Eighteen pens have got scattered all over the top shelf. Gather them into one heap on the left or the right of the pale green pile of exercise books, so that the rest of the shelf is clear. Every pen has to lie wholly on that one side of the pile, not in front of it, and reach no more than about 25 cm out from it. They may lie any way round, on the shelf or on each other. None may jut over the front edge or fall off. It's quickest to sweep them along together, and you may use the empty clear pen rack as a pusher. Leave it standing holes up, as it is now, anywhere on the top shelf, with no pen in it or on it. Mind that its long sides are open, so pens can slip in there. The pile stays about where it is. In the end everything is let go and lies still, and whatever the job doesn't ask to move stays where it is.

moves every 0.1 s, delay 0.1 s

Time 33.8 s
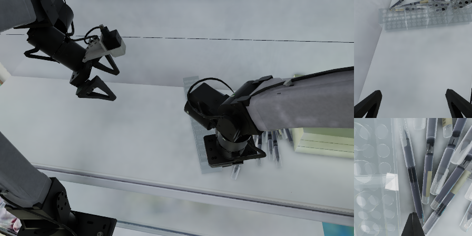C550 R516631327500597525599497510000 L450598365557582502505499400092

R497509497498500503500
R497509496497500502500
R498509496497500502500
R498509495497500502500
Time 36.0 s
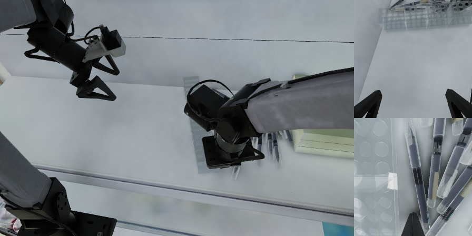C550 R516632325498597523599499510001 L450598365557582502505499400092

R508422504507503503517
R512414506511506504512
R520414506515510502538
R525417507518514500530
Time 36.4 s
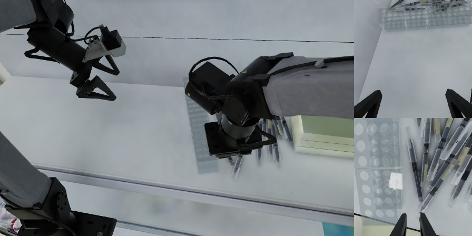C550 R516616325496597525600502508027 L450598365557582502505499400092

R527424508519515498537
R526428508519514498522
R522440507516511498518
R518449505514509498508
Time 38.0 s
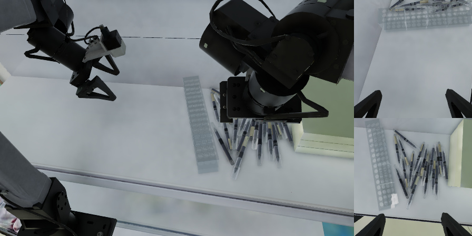C550 R526587327505588548599501489078 L450598365557582502505499400092

R498502501
R498502501
R498503501
R498503501
R499503500
R499503500
R499503500
R499503500
R499502500
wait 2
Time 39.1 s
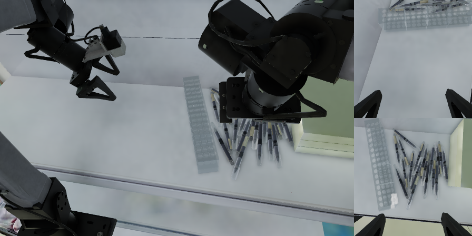C550 R526588327505588547599500489078 L450598365557582502505499400092

hold
hold
hold
hold
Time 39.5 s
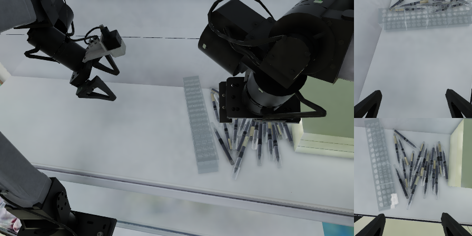C550 R526588327505588547599500489078 L450598365557582502505499400092

hold
hold
hold
hold
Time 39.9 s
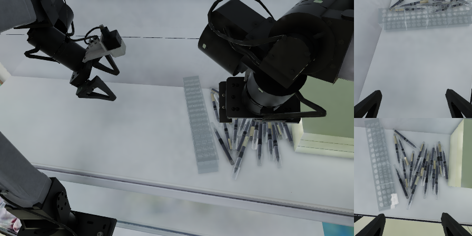C550 R526588327505588547599500489078 L450598365557582502505499400092

done
